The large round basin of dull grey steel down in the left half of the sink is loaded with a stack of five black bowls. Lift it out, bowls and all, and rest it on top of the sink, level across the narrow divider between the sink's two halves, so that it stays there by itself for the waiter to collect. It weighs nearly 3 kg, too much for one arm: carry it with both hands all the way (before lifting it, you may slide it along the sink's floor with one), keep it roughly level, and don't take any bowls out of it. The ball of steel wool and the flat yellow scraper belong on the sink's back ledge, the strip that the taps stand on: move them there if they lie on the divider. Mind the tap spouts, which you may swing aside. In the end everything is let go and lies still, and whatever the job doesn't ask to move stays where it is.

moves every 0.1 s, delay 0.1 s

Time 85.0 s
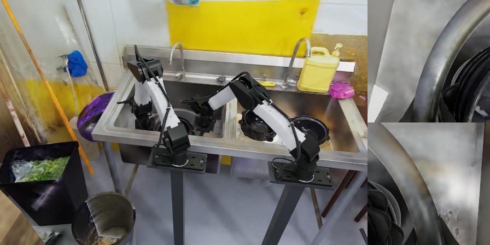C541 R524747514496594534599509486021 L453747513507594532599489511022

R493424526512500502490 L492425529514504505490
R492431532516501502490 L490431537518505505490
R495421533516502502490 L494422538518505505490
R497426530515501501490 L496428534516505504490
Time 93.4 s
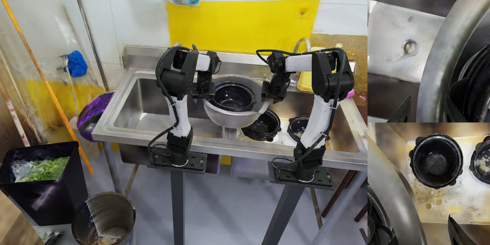C541 R594687500498595533598509481047 L519685499499595532600499506041

R497416486508499505500 L499417498510496493500
R495427498512499506500 L498435506512496495500
R496430496511498506500 L498436506512496495500
R484454496507495508500 L502455506508497494500
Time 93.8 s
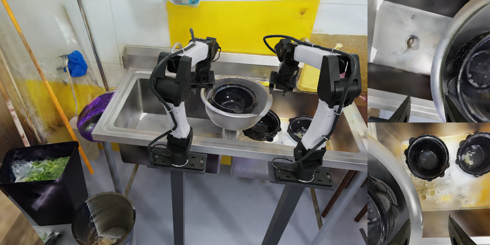C541 R599670494503595532597505476047 L516668493499595530600499507042

R477466499507493510500 L506464510509497493500
R474475501507492511500 L507475512509498493500
R473478500506492512500 L507478510508498493500
R472478500506492512500 L507478510508498493500
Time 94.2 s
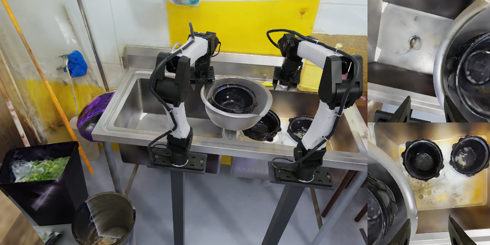C541 R601666493506594532597503475047 L515663492498595531600500507042

R472478500506492512500 L508478510508498493500
R473481500505492512500 L507482508507498494500
R476488499502493511500 L506489505504499495500
R479496498499494509500 L505495502502500496500
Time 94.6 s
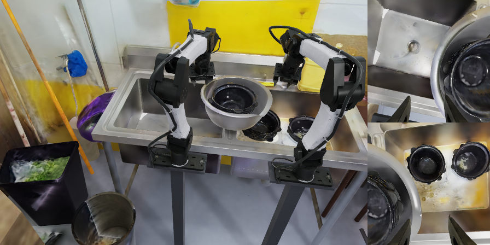C541 R600660494502592538597508477047 L516659495501593537600496509042

R483500498499495507500 L503498501
R488501499499497505500 L502499500
R493502500499498503500
R497502500
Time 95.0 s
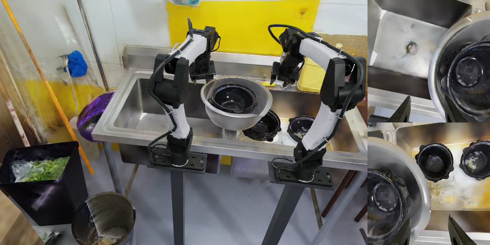C541 R596660493495593537597513481047 L517658495503593537599493509042

hold
hold
hold
R501502501
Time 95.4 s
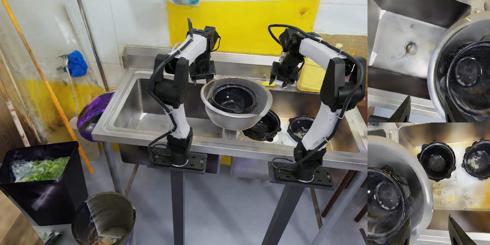C541 R595660493494593537597514481047 L517658495503593537599493509042

R501502501
hold
hold
hold
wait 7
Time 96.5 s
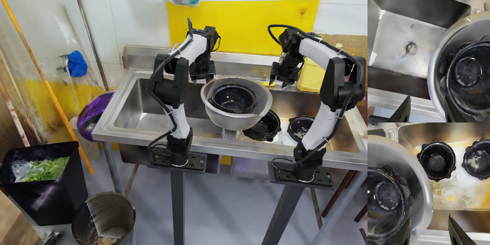C541 R595660493494593537597514481047 L517658495503593537599493509042

hold
hold
hold
hold
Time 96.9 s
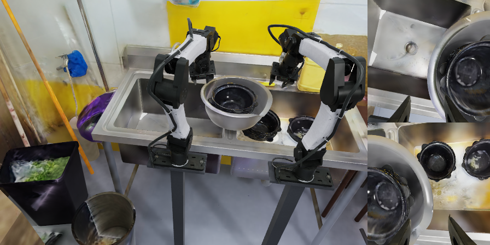C541 R595660493494593537597514481047 L517658495503593537599493509042

done
